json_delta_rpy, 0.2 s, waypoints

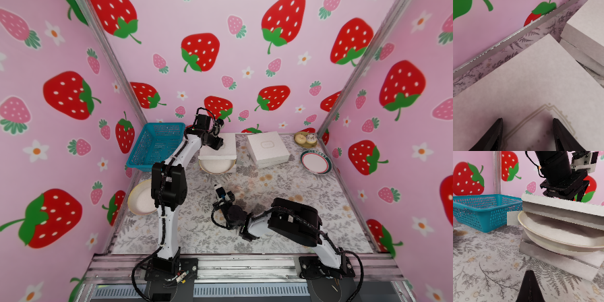R 299 134 106, 89 45 2, 44 -89 11, 0. L 556 133 145, 54 -39 -75, -61 -80 -2, 54. Camera -51 89 798, 64 -1 -77, -1 -100 0

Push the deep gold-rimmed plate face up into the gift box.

{"right": {"position": {"x": 25.1, "y": -1.8, "z": -0.8}, "rotation": {"roll": 6.3, "pitch": 0.6, "yaw": -5.9}}, "left": {"position": {"x": -1.8, "y": 1.0, "z": -7.8}, "rotation": {"roll": 0.8, "pitch": 2.0, "yaw": 0.0}, "grip": 0.58}}
